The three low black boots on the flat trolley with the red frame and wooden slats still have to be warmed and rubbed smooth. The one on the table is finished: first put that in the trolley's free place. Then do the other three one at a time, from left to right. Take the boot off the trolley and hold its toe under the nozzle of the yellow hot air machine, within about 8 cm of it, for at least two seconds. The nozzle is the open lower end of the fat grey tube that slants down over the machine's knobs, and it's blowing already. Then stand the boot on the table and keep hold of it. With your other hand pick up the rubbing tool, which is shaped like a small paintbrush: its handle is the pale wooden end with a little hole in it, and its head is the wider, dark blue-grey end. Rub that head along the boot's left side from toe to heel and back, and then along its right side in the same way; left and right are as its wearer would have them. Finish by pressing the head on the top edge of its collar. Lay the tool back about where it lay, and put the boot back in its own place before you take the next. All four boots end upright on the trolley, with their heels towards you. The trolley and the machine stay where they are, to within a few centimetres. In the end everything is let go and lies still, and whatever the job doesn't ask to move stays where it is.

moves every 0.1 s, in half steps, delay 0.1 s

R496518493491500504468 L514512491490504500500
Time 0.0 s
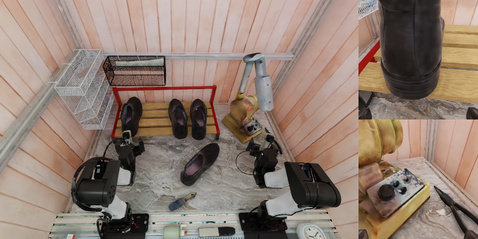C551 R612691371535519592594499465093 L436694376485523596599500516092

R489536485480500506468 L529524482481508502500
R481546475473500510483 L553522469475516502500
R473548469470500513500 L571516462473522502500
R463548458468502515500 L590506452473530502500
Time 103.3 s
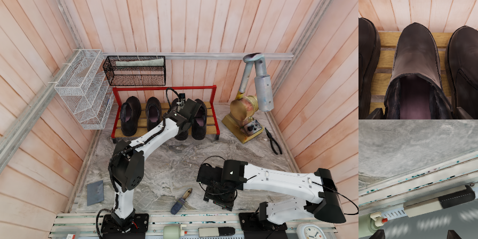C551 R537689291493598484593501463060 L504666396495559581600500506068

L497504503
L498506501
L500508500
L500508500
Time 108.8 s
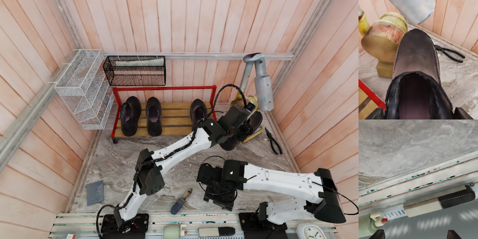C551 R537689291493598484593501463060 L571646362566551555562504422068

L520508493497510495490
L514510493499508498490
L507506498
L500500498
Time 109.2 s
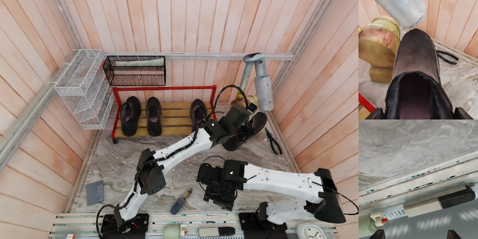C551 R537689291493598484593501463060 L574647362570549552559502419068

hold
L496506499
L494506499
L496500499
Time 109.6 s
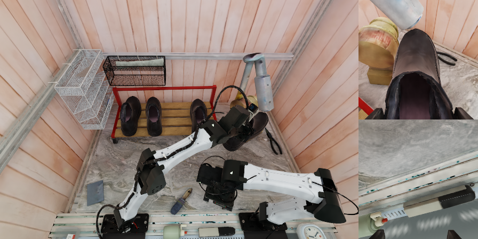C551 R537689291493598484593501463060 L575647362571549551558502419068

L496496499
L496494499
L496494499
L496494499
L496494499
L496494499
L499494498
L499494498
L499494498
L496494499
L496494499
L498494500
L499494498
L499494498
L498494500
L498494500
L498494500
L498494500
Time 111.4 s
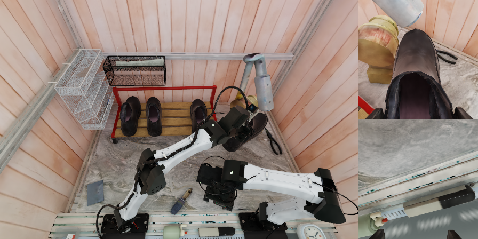C551 R537689291493598484593501463060 L575648361570550551558502419068

L498494500
L500492500
L500492500
L500492500
L500492500
L500492500
L500492500
L500492500
L500492500
L500492500
L500494500
L500496500
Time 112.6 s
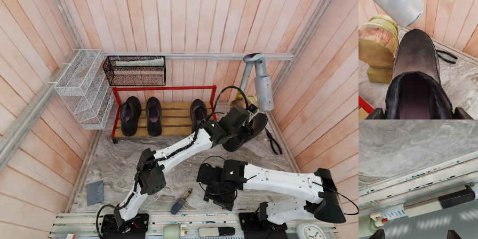C551 R537689291493598484593501463060 L575648361570550551558502419068

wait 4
L494498492500510500490
L487500485500518502490
L469508476497528503490
L450524476496534507490
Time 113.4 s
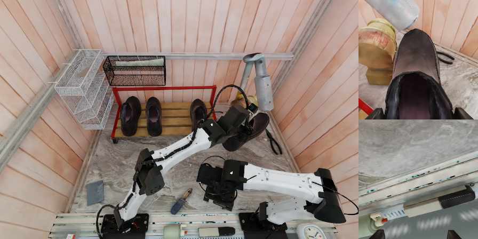C551 R537689291493598484593501463060 L574645359573549548554502416068

L433542478495538511490
L429550479495540511490
L437552479496540509490
L441554473494538507490
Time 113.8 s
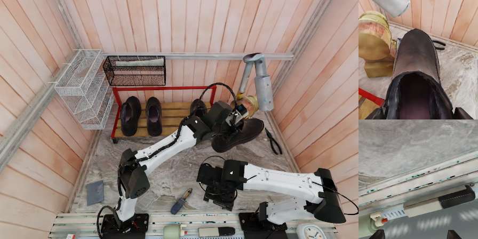C551 R537689291493598484593501463060 L561646357577553536541502409068

L440554469492538506490
L434558466490538506490
L453552472490530506490
L450558469490530506490
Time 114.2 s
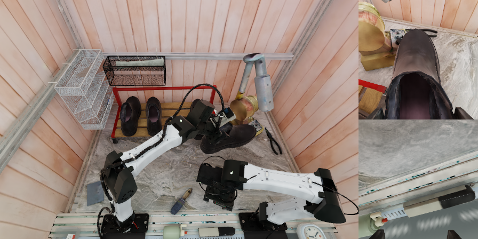C551 R537689291493598484593501463060 L549648354580554526529502404068

L445566464486530507490
L430580458483532510490
L447572465482528508490
L445572462482528508490
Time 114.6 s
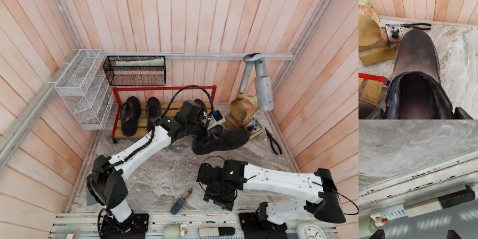C551 R537689291493598484593501463060 L539650352582554520521504402068

L441576453480530507490
L426584447475532508490
L442578451475528510490
L442578451473528508490
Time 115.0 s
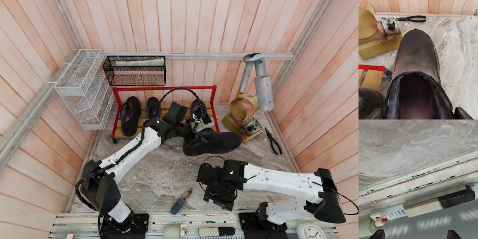C551 R537689291493598484593501463060 L528653351582555515514505401068

L439582444474530506490
L424590439470532505490
L442580443470526505490
L443576445470526503490
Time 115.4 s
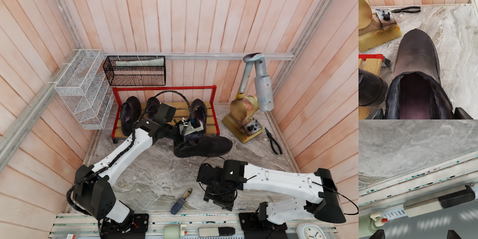C551 R537689291493598484593501463060 L517657349581557511508507401068

L440576442471528499490
L426580439469530499490
R481502502499504504500 L417586445469524499490
R462504503498510508500 L419584443468524496490
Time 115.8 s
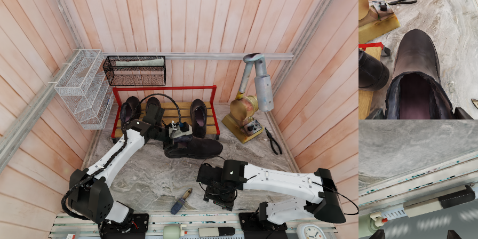C551 R537690291493598484593501463060 L506661349580559509502512401068

R449506506497512512500 L428580439467524492490
R426510509493518513500 L432576440465520490490
R409512511490522514500 L435572443464518485490
R418508509493520513500 L457562440461516482490
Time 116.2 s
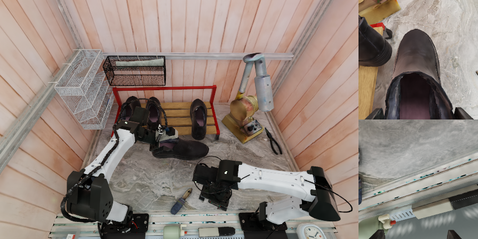C551 R531692292491598483591501458060 L491668351578562510499517402068

R417510511493522513500 L467560441459514482490
R413510512491522512500 L475560441456512479490
R423506510493518513500 L488556439452510476490
R425512513491518510500 L491556444448506477490
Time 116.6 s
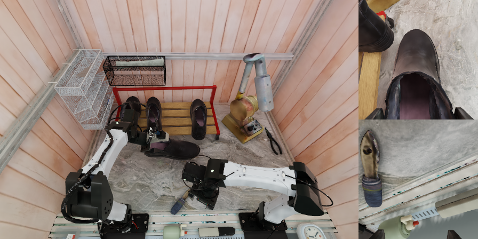C551 R520696294487597481586502449060 L482671351576563513497523403068

R431510514491518510500 L501554445446506475490
R428510518491518510500 L503552445444504474490
R436510518494516509500 L510548443444504474490
R447506516494514507500 L517542438445504472490
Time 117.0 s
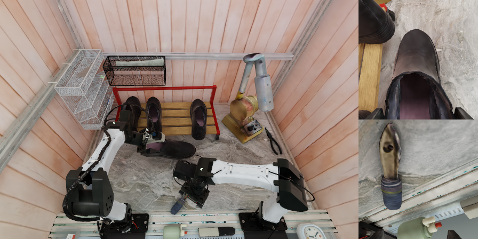C551 R511699297483596479582502443060 L478674353576564514497525403068

R455504514494512507500 L524540436443506472490
R462502513494510507500 L524538436443504472490
R467502510497508505500 L523538438443504472490
R472498506497506505500 L523538438443504472490
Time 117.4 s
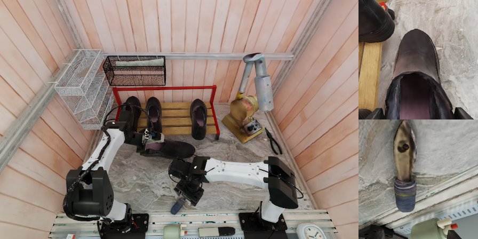C551 R506701299482596478579501439060 L477675352576564513496524403068

R474500506497504503500 L522532442446504475490
R474502506497504503500 L520514449456502477490
R473504508497504503500 L518492459470502478490
R477504509497506503500 L516482467478500480490
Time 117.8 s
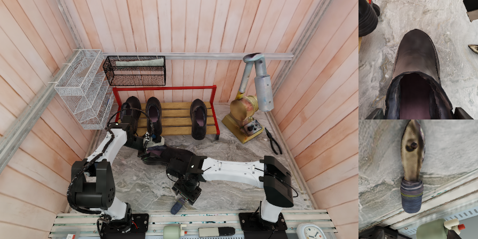C551 R504702300481596478578501438060 L479681348578562503496509400068

R480500506497504503500 L514482475483500484490
R483496504 L509488480486500488490
R483494502 L506492485489500493490
R485494501 L502498490493500496490
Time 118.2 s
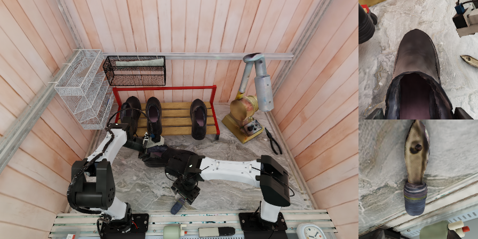C551 R503703301481596478577501437060 L480679346582557499496504400068

R487496501 L501500496
R490496500
R494498501
R496498501
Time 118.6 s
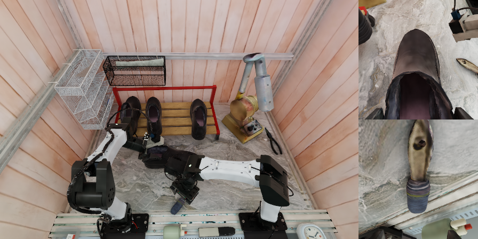C551 R502702301480595477577501436060 L481678345583555498496502400068

hold
hold
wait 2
R499518498 L500518510506500501490
R499536498500502500500 L500536518512500501490
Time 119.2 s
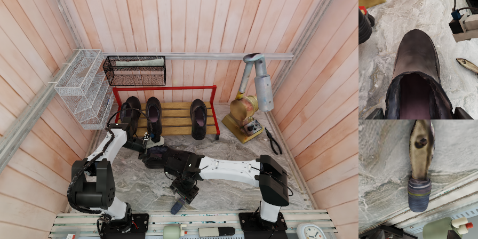C551 R501702301480595477577501436060 L481679345583555498496502400068

R499558496 L500552516510500500490
R505574495 L499556512508500500490
R505574495 L499546506504500501490
R500562498 L500536502502500500490
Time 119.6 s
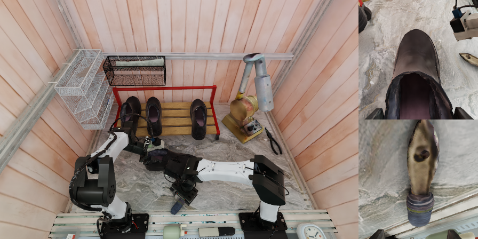C551 R501710301480595477576500435060 L480687345583555498497502400068

R499542498 L500520502
R499532498 L495520503501500502490
R501528496 L491520504501500504490
R505530495 L487522503501500506490
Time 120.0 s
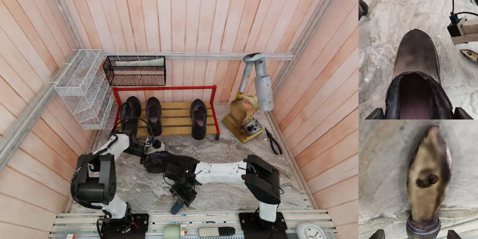C551 R500716301479595477576502435060 L480690344583555497497500400068

R510526494 L489522502502500507490
R512520495 L487524501502502511490
R510516494 L488526499501502513490
R510514492 L488526499501502515490
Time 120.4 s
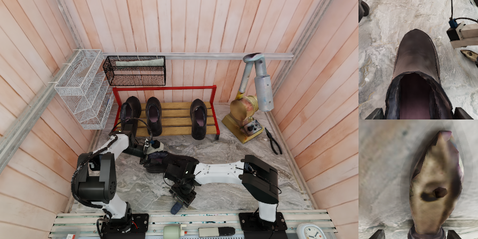C551 R500718301478595478576502435060 L480691345584554498497500400068

R512514493 L488526499501500515490
R514514493499500496460 L488526499501500515490
R514514493499500496460 L488526499501502515490
R512510495499500496460 L488526499499502514490
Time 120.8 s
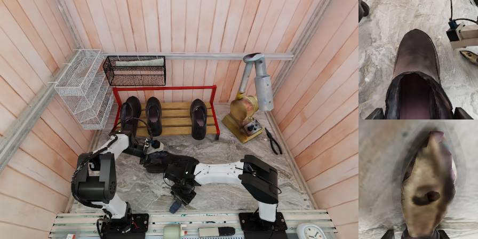C551 R500718301478595478576502435037 L480691345584554498497500400068

R511508497499500496468 L488526499501500515490
R509508496499500496468 L490524500501500515490
R509508496501500496468 L490524500499500512490
R509508496 L492518498500500510490
R509508496 L494512501501500506490
R509508496 L498508501501502504490
R509508496 L498506501
R509508496 L498506501
R509508496 L498506501
R509508496 L498506501
R509508496 L498506501
R509508496 L497506503
R509508496 L497506503
R509508496 L497506503
R509508496 L497506503
R527484490497498489490 L505478505504502499490
R543458484494498482490 L515452506508502494490
R547432491506498483490 L518436500511502490490
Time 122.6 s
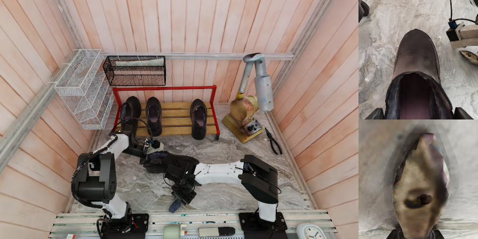C551 R501719301479595477575500434033 L480691345584554498497500400068

R543408500519496490490 L520418493512500486490
R557388510536482496490 L524418471510500484490
R575380514546470497490 L526420451510500484490
R583396541549452493490 L529436429506502483490
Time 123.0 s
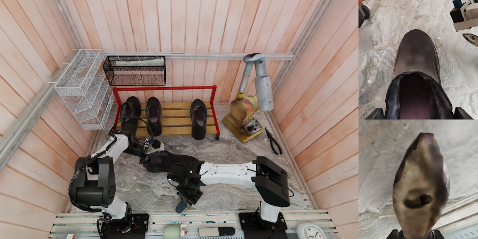C551 R509709300486598483577500437033 L480687343584555499496504400068

R587418566548440487490 L531450415500502484490
R580442593544434480490 L530460417500502484490
R574446612542432477490 L530460425500500484490
R564440620542432479490 L527466439502500484490
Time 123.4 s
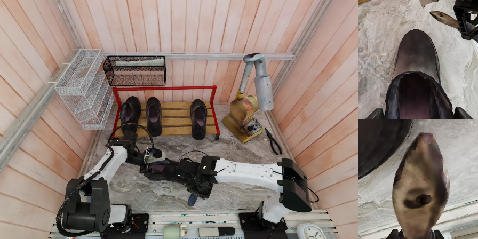C551 R520699308493600499591506458033 L483685330584555498495504400068

R558434619542430477490 L525472455504500484490
R554436618541430475490 L517488479503498486490
R551436621542432471490 L513500497503498488490
R537448626542438469490 L502512507501498494490
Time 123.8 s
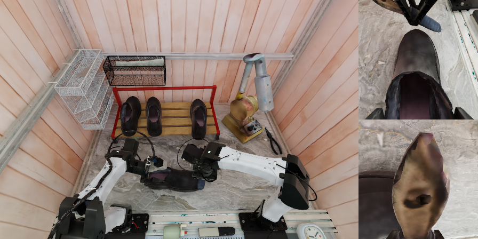C551 R528693325502599514599500486033 L484688322584555497495502400068

R527460628541444467490 L495520511502498499490
R504488610537454466490 L495510511502498499490
R485510595532462469490 L494510507
R470520573529468474490 L497508505
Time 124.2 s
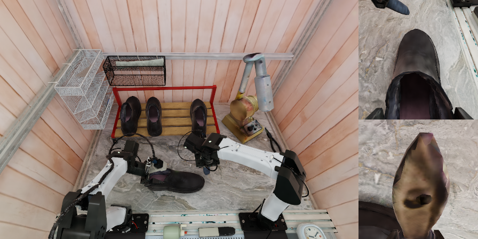C551 R533692341512595528599485508033 L484691322584554496495500400068

R461520559526474477490 L497506503
R463514541522478485490 L497506503
R465508526517482488490 L497506503
R476494521514488493490 L497506503
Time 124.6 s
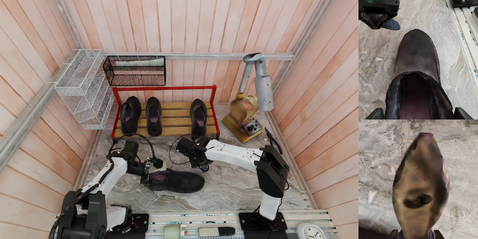C551 R529701346520592534594473519033 L484691322584554496495500400068

R485484521514492495490 L497506503
R489474522515494499490 L497506503
R489470522514496501490 L497506503
R489472520514496501490 L497506503
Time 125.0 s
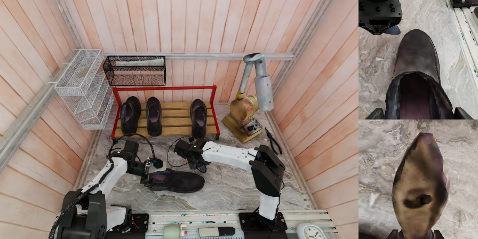C551 R528703346521591535593470522033 L484691322584554496495500400068

R489472520512496501490 L497506503
R490474516510496500490 L497506503
R493480511508498500490 L497506503
R499490504 L497506503
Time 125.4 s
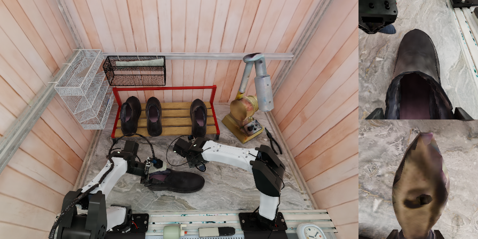C551 R527701349520590540593469522033 L484691322584554496495500400068

R502496500 L497506503
L497506503
L497506503
L497506503
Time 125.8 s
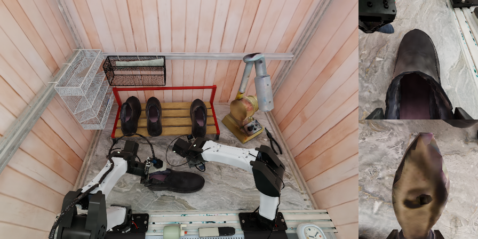C551 R527700349521589541592468522033 L484691322584554496495500400068

R498510473491506502490 L497506503
R494522447485510501490 L497506503
R474524444485510511490 L497506503
R457526448485508519490 L497506503
R451526472484510525490 L497506503
R449524490483512529490 L497506503
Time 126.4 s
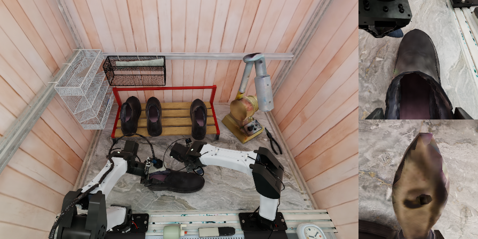C551 R523701343519590539593471522033 L484691322584554496495500400068

R438524491471518534490 L497506503
R425524486462520540490 L497506503
R407522484456522545490 L497506503
R400522478453522548490 L497506503
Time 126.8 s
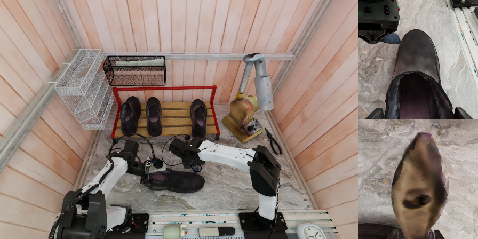C551 R518700346511594533597483516033 L484691322584554496495500400068

R393520474453522550490 L497506503
R390518471450522552490 L497506503
R383516466448522555490 L497506503
R379514465448520555490 L497506503
